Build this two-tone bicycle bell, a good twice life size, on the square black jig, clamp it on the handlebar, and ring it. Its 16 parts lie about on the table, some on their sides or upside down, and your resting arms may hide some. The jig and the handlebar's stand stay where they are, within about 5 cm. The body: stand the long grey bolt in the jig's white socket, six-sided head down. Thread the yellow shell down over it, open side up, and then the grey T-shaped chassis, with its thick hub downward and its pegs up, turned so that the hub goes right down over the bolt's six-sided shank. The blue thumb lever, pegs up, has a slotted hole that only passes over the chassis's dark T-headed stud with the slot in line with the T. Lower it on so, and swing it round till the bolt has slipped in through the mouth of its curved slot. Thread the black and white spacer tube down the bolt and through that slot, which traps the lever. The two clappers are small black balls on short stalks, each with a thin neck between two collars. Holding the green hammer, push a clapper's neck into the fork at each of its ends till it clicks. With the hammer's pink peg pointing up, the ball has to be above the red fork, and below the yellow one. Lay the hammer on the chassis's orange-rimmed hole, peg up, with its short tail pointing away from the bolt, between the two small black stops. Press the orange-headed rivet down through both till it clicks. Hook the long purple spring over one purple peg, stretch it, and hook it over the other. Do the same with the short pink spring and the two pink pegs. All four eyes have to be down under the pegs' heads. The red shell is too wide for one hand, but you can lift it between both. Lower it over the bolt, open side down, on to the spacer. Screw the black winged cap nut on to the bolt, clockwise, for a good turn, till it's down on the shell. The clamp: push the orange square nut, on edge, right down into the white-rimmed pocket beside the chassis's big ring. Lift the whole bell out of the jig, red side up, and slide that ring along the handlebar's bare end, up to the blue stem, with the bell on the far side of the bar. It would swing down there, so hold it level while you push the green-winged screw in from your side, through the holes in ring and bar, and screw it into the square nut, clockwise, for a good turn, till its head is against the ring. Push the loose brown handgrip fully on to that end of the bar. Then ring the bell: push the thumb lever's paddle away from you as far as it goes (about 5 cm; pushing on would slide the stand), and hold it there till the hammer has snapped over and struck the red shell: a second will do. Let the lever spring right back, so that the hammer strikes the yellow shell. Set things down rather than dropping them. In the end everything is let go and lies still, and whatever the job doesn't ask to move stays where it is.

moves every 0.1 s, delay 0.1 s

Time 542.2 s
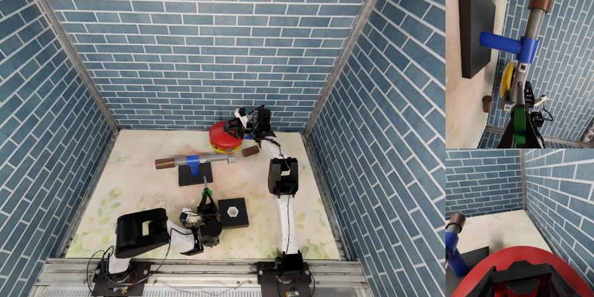C551 R507674429402507520521503598054 L488691348487502599475403498008

R500500500
hold
R498499500
R502494500502499500490
R506491501503499500490
R509486501504498500490
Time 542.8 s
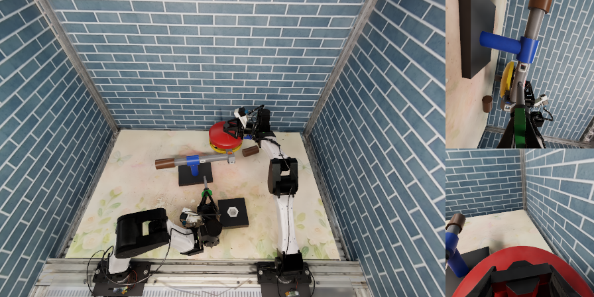C551 R507675429402507520521504598054 L488691348487502599475403498008

R509481500507497500490
R513479501508496500490
R514483501508496500490
R509492501505496500490
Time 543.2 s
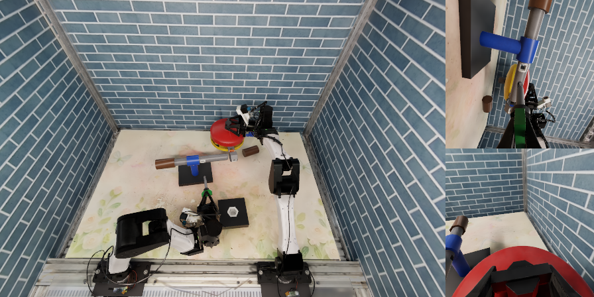C551 R510669429402506519519501598054 L488691348487502599475403498008

R504502500503497500490
R499509499
R499511500
R497510500
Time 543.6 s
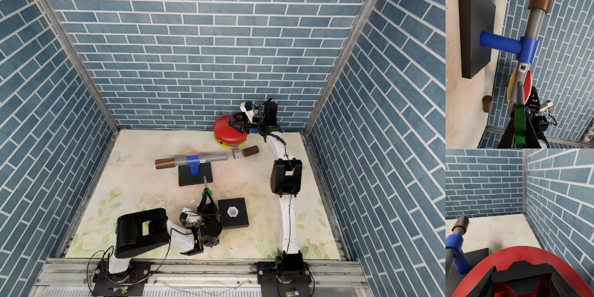C551 R513665430402505519519497598054 L488691348487502599475403498008

R497510500
R498509500
R498504500
R498498499
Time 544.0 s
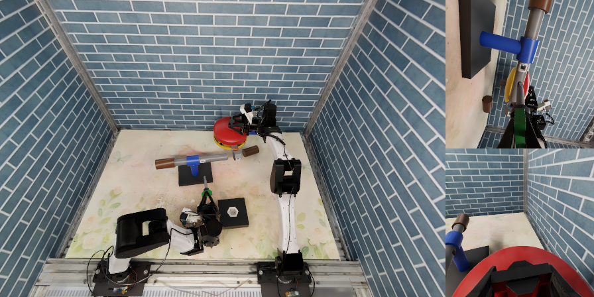C551 R513669430402506518518498598054 L488691348487502599475403498008

R498495498
R498495499
R498495499
R496495499501501500490
R493496498501503500490
R491496498501505500490
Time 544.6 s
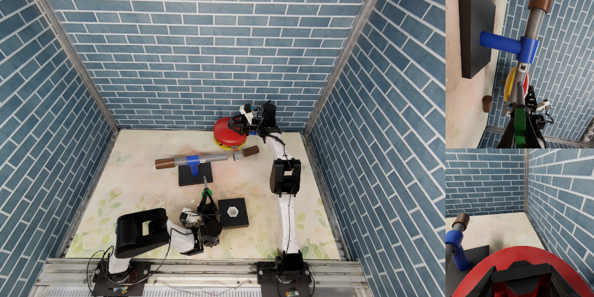C551 R512669430402506517517498599054 L488691348487502599475403498008

R490494498500507500490
R491482499502507500490
R493467499506506500490
R496459500508506500490
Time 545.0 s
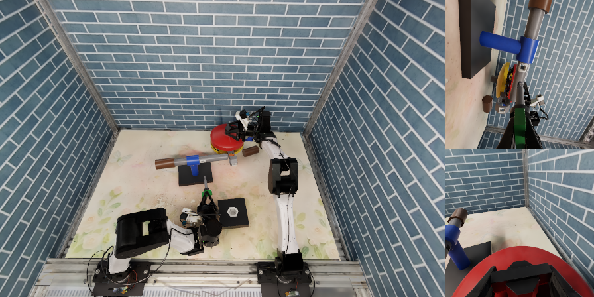C551 R508679429402508518518505598054 L488691348487502599475403498008

R496459499508505500490
R495465499507505500490
R495471499505504500490
R494475499504505500490
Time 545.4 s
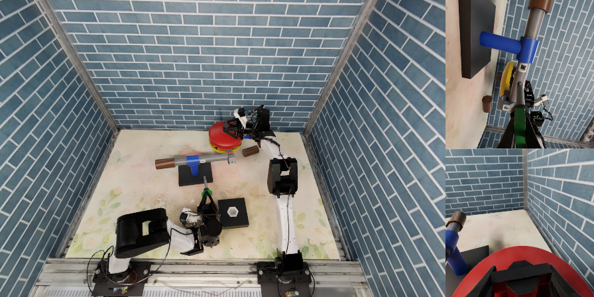C551 R506675429402507519519501598054 L488691348487502599475403498008

R492475498504505501490
R491475498504505501490
R488475498504506500490
R484476497503507500490
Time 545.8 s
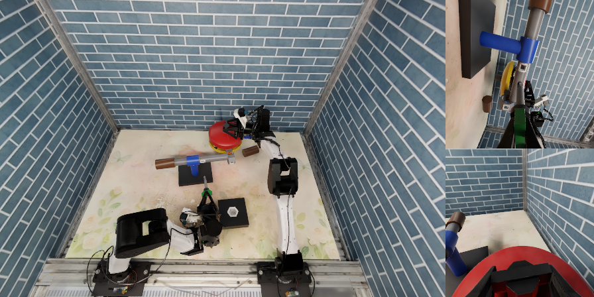C551 R506674429402507520520500598054 L488691348487502599475403498008

R483476497503507500490
R500500500500500500490
R500500500500500500490
hold
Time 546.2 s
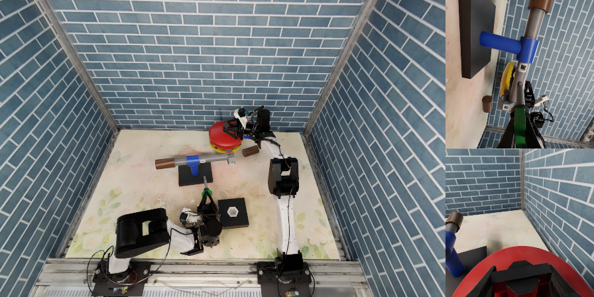C551 R507674429403507522522500598054 L488691348487502599475403498008

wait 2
R502496501
R506493502501501500490
R510489502
R513485503502502500490
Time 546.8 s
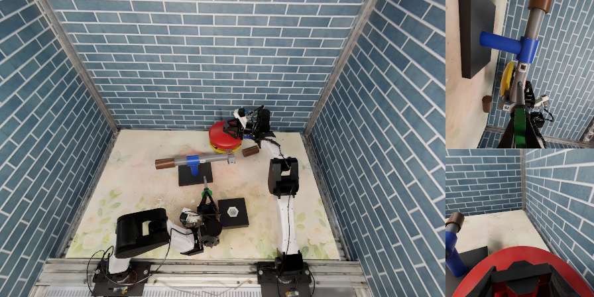C551 R507674429403507521521501598054 L488691348487502599475403498008

R516482504503502500490
R516480503503502500490
R515481503503502500490
R513484503503502500490
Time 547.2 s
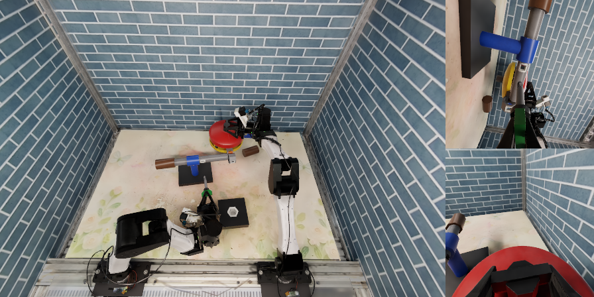C551 R508672429402507521521500598054 L488691348487502599475403498008

R510487502503502500490
R508487501
R507488501
R507487501
R506488500
R506488500
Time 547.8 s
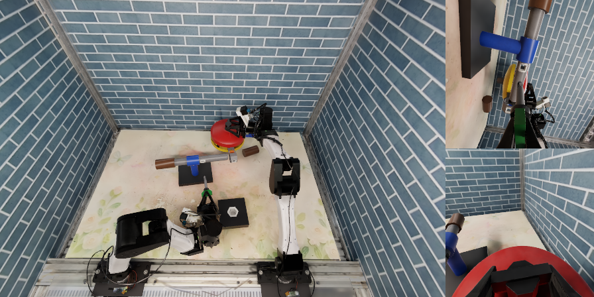C551 R509672429403507522522500598054 L488691348487502599475403498008

R504488499
R501488499
R499489498
R498489498
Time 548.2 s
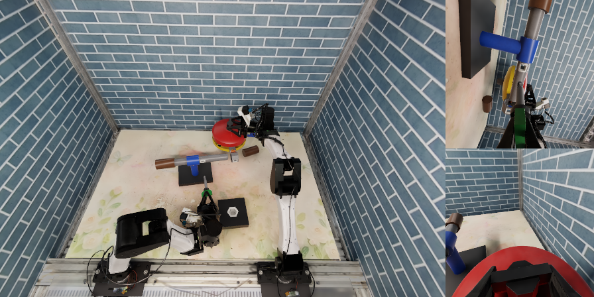C551 R511671430403507523523500597054 L488691348487502599475403498008

R499490498
R499493499
R500498500
hold
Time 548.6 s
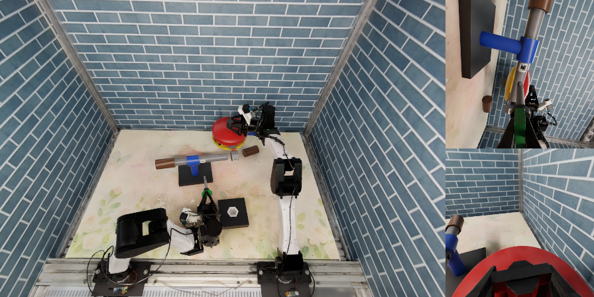C551 R511668429403507523523498597054 L488691348487502599475403498008

R500504501
R500504501
R497502500
R494501500500502499490
R493501500
R491501500
R489501499
R487502499
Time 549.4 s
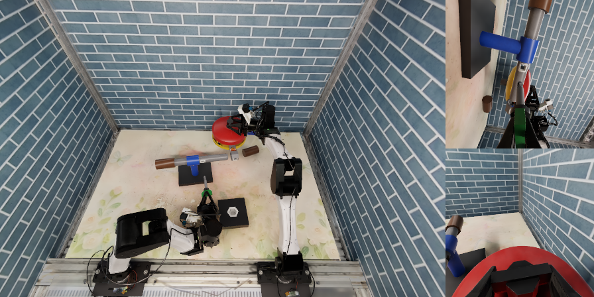C551 R511667429403507524524497597054 L488691348487502599475403498008

R486504499
R488505499
R489506500499503499490
R489506500499503500490
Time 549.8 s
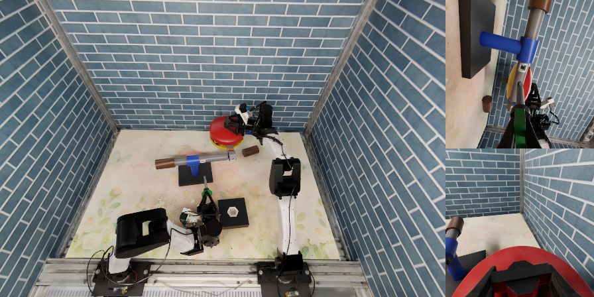C551 R507667429403507523523496597054 L488691348487502599475403498008

R489505500499503500490
R488504500499504500490
R488503500499505500490
R488502500499506500490
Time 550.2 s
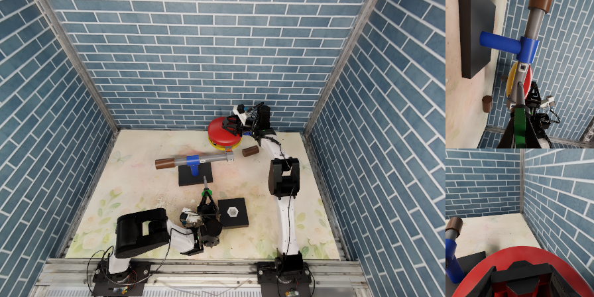C551 R505668428403507524524496597054 L488691348487502599475403498008

R488502501499506500490
R488501501499506500490
R489502500499505500490
R488501500499505500490
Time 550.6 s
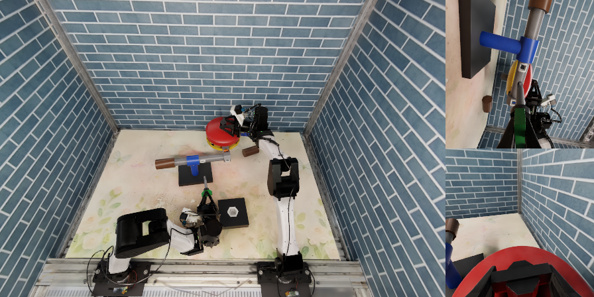C551 R503668428404507527527496596054 L488691348487502599475403498008

R487500499499504500490
R488501499499503500490
R487501499
R488500499
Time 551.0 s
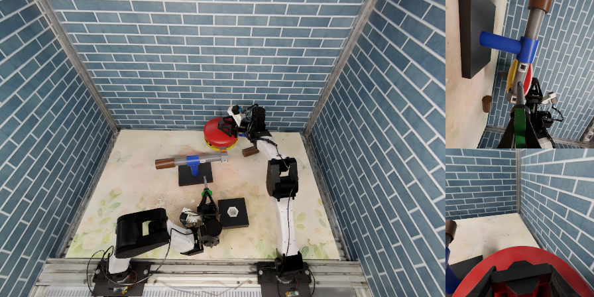C551 R500668428404508528528496596054 L488691348487502599475403498008

R488500499
R488500499
R487500499
R488500499
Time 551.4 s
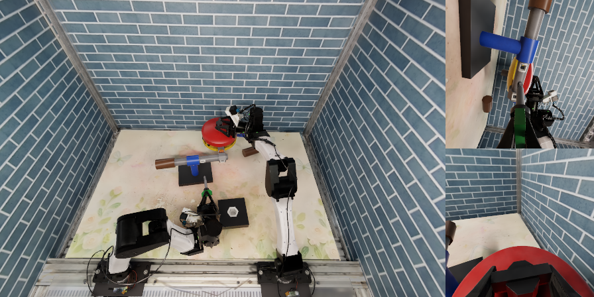C551 R497668427405508529528496596054 L488691348487502599475403498008

R487500499
R487500499
R487500499
R487499499
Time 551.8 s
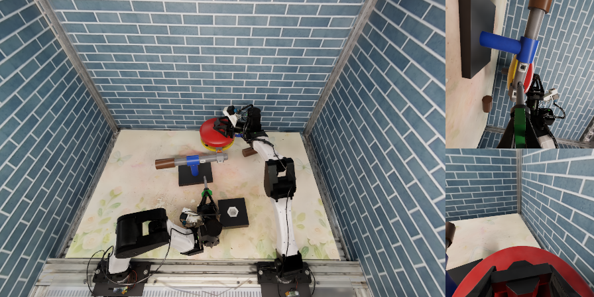C551 R495668427405509529529496596054 L488691348487502599475403498008

R486499499
R487499499
R486499498
R486499498
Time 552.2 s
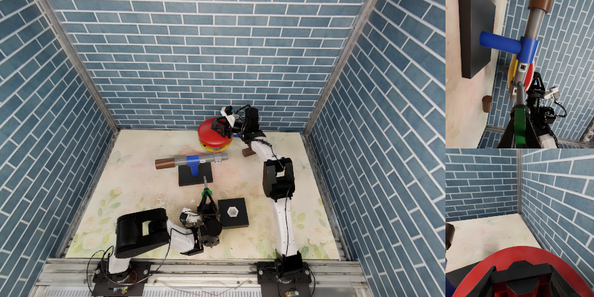C551 R493668427405509529529496596054 L488691348487502599475403498008

R486499498
R486499498
R485499498
R485499498
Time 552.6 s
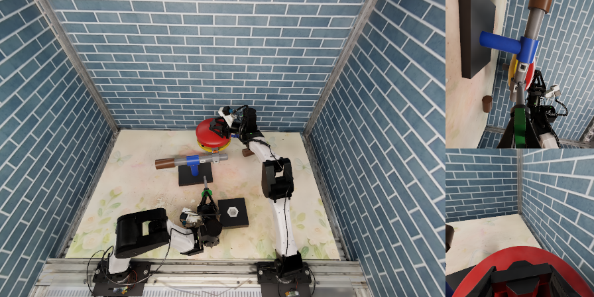C551 R490668426405509529529496596054 L488691348487502599475403498008

R485499498
R484499498
R485499498
R484499498
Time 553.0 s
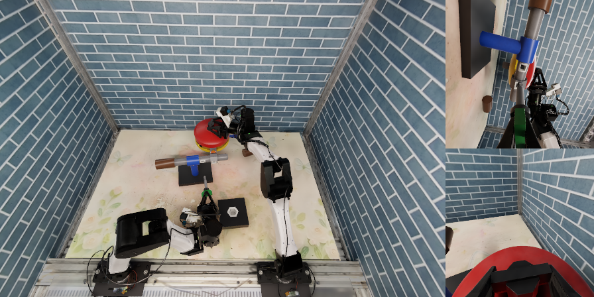C551 R488668426405509530530496595054 L488691348487502599475403498008

R483499498
R483499498
R482499498
R482499498
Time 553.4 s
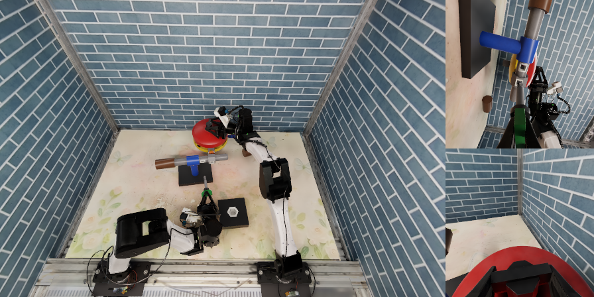C551 R485668426405509530530496595054 L488691348487502599475403498008

R483500498
R483500498499499502490
R482501499
R482501499498499502490
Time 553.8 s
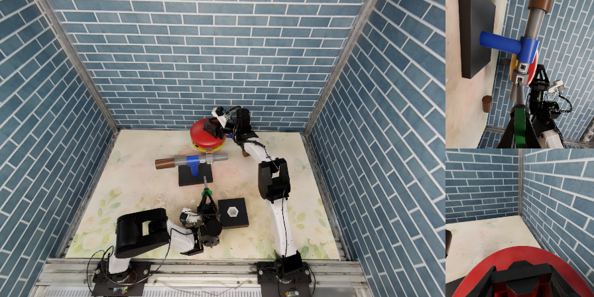C551 R483668425405509530530494595054 L488691348487502599475403498008

R481502499498498502490
R480503499497498503490
R480503500497498503490
R480503500497499503490
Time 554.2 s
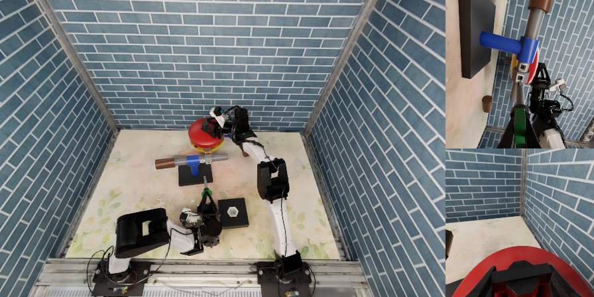C551 R481667424405509528528493596054 L488691348487502599475403498008

R480504500496499503490
R481504500496499503490
R480504501496499502490
R480504500496499502490
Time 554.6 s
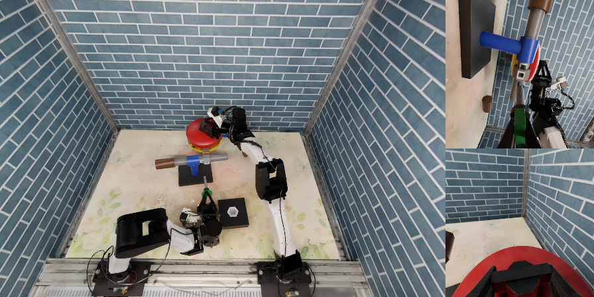C551 R478667424404509527526493596054 L488691348487502599475403498008

R480504500496499502490
R484503501497500503490
R487504502496500503490
R488504502496500503490
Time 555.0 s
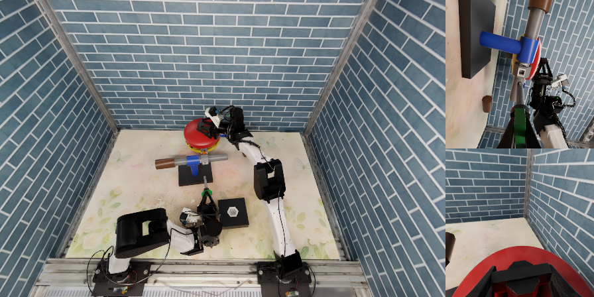C551 R476667423404509525525493597054 L488691348487502599475403498008

R489504502496500503490
R489504502496500503490
R489504502496501503490
R490503502497501502490
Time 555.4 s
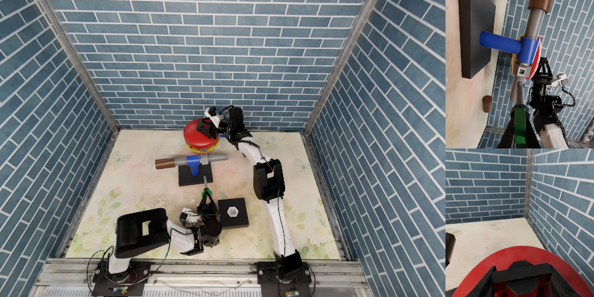C551 R475668424404509525524495597054 L488691348487502599475403498008

R494502502
R497501502
R499501502
hold
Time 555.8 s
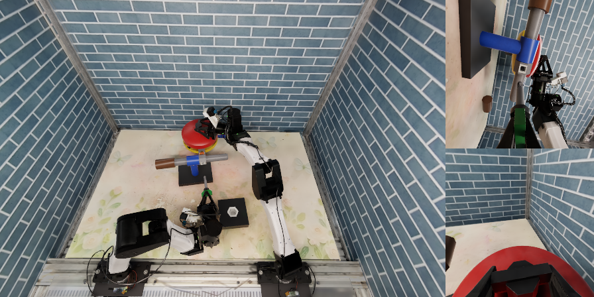C551 R473668424403508525524496597054 L488691348487502599475403498008

hold
hold
L498499512
L497497521
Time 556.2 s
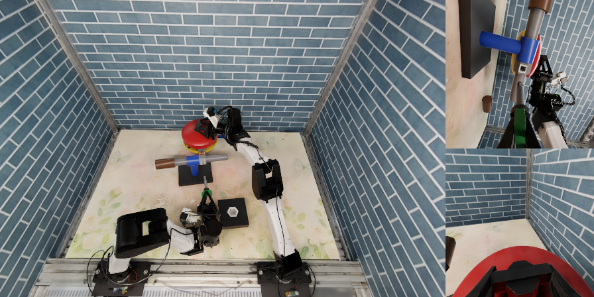C551 R473668424403508525525497597054 L488691348487502599475403498008

L496497526
L499496523
L502496517
L504497514
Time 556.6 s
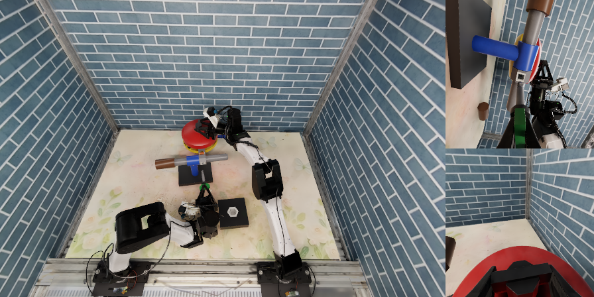C551 R473668424403508525525497597054 L486690356485502599475403498008

L503498512
L503498511
L502499510
L502499509
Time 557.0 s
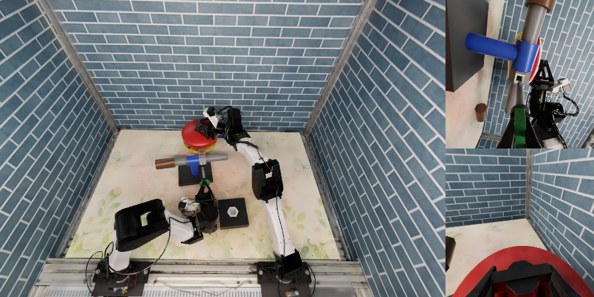C551 R473668424403508525525497597054 L486689359486502599474403498008

L502499508
L503501505
L503502503
L503502502
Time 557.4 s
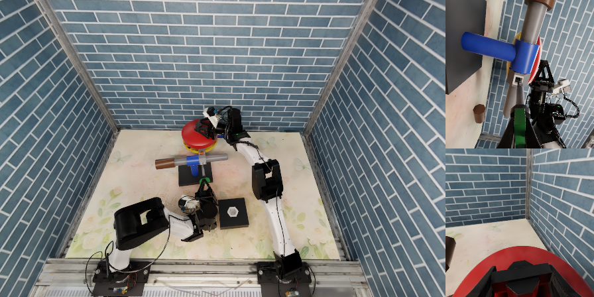C551 R473668424403508525525497597054 L485689361486502599474404498008

L503503502
L503503501
L502503501
L502503501
L501504501
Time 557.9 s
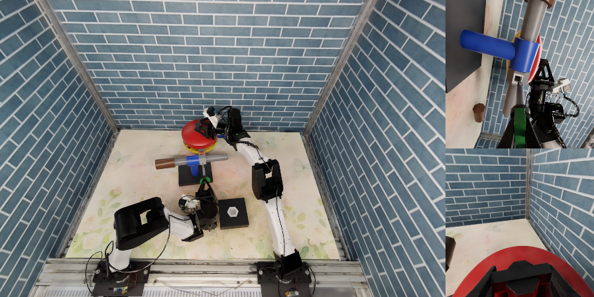C551 R473668424403508525525497597054 L486688361487502599474404498008

L501504501
L500504501
L500504500
L500502500
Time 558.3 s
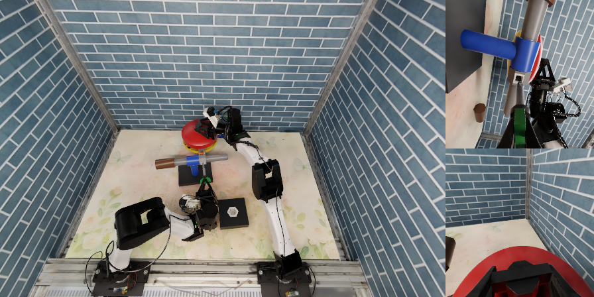C551 R473668424403508525525497597054 L486689362487502599474403498008

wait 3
L500501502
L499501504501499500492
L499501506
L499500506
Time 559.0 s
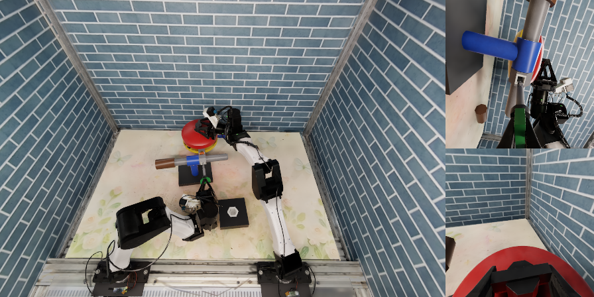C551 R473668424403508525525497597054 L486690362486502599476403499008

L500497504
L500496502
L501497501
L500498501
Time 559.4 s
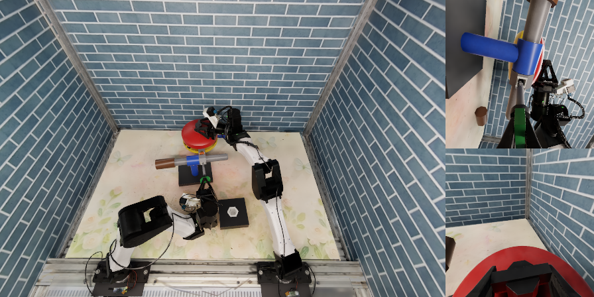C551 R473668424403508525525497597054 L486690364486502599476403498008

L500498501
L500498500
L500498500
hold
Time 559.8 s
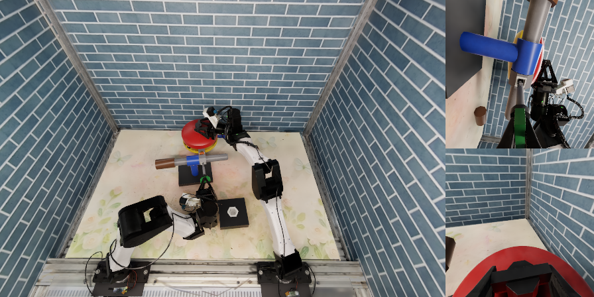C551 R473668424403508525525497597054 L486690364486501599475403498008

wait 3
L501500494
L501500489
L501500484
L500500482
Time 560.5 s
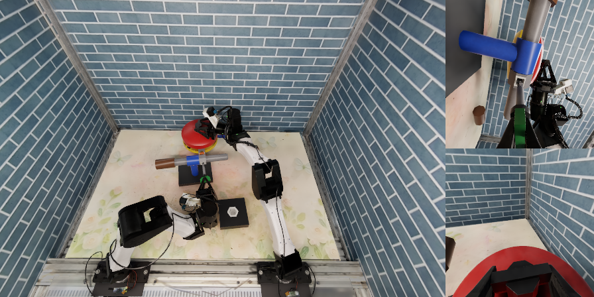C551 R473668424404508525525497597054 L486690363486501599474403497008

L498501483
L495500491
L493499499
L493498502
